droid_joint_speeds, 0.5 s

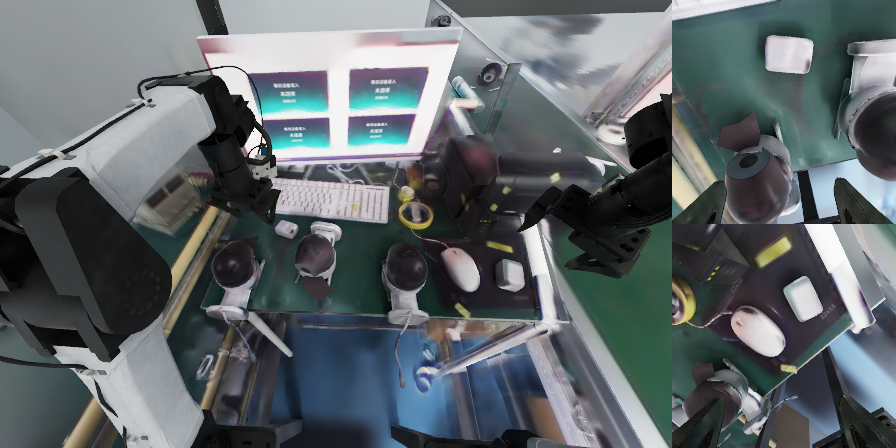R joints -22 92 90 -79 -5 26, 299 -324 184, 18 3 -98, -72 -68 -15, 83. L joints -2 118 112 -85 1 13, 389 206 138, 0 -3 -100, -26 -97 3, 76. Camera 72 7 521, 61 5 -79, 4 -100 -3

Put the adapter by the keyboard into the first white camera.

[-0.13, 0.30, 0.03, 0.06, -0.08, 0.52, 0.11, -0.11, 0.59, 0.54, -0.06, -0.03, -0.02, 0.19]
